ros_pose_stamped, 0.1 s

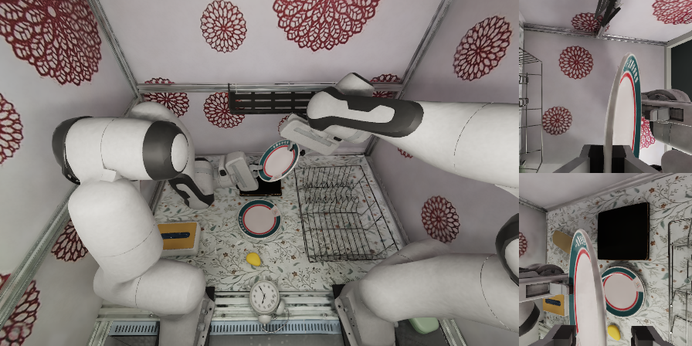R 398 -87 379, 0 48 -88, -1 -88 -48, 39. L 398 40 282, 0 -97 26, 0 26 97, 4. Camera -136 47 897, 64 0 -76, -2 -100 -1
right_pose: {position: {x: 0.3983, y: -0.0867, z: 0.3794}, orientation: {x: -0.968, y: 0.007, z: 0.000, w: 0.250}}
right_gripper: {position: 0.0389}
left_pose: {position: {x: 0.3983, y: 0.0395, z: 0.2816}, orientation: {x: 0.607, y: -0.002, z: 0.000, w: 0.794}}
left_gripper: {position: 0.0035}

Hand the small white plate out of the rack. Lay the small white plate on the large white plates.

right_pose: {position: {x: 0.3984, y: -0.0972, z: 0.3974}, orientation: {x: -0.968, y: 0.007, z: 0.000, w: 0.250}}
right_gripper: {position: 0.0394}
left_pose: {position: {x: 0.3984, y: 0.0395, z: 0.2813}, orientation: {x: 0.607, y: -0.002, z: 0.000, w: 0.795}}
left_gripper: {position: 0.0000}
